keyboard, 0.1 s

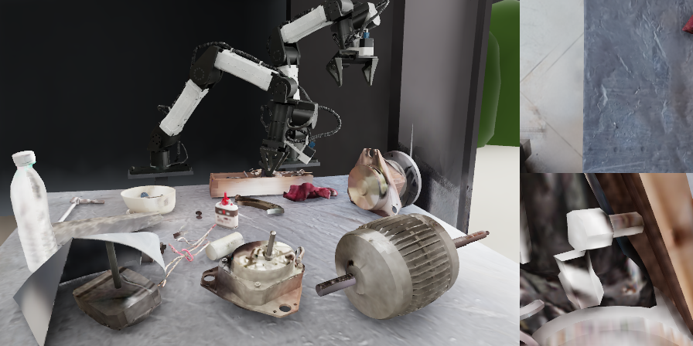R 35 308 1187, -17 97 -15, -21 -18 -96, 67. L 283 59 1279, 11 90 -43, -96 -1 -27, 94. Camera 369, 0 26 97, 100 0 0

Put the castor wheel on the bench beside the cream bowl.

R> d1 r9 x14
